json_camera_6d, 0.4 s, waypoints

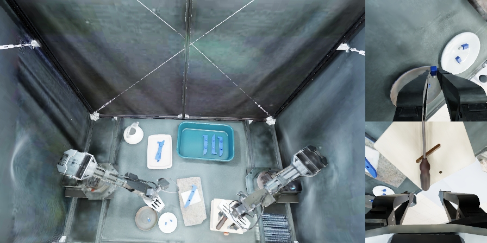R 194 477 979, -26 66 71, 74 61 -29, 46. L -137 455 1105, 21 66 72, 72 39 -57, 8. Camera 1258, 2 -45 -89
{"right": {"position": [0.194, 0.477, 0.979], "rotation": [0.621, -0.446, 0.644, 0.738, 0.609, -0.290], "gripper": 0.046}, "left": {"position": [-0.137, 0.455, 1.105], "rotation": [0.658, -0.643, 0.393, 0.722, 0.389, -0.572], "gripper": 0.008}}

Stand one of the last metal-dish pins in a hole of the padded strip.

{"right": {"position": [0.194, 0.477, 0.979], "rotation": [0.621, -0.446, 0.645, 0.738, 0.609, -0.290], "gripper": 0.046}, "left": {"position": [-0.086, 0.429, 1.104], "rotation": [0.741, -0.671, -0.034, 0.411, 0.494, -0.766], "gripper": 0.002}}
